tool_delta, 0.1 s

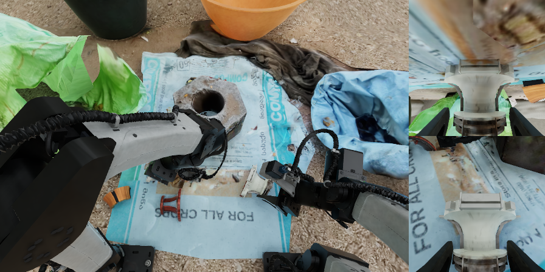R 153 534 130, -67 67 32, 44 1 90, 63. L -151 517 198, -64 75 19, -30 -1 -95, 69. Camera 571, -2 88 47, 100 2 0

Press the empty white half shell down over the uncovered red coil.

R500500500500500500496 L500500500500500500492
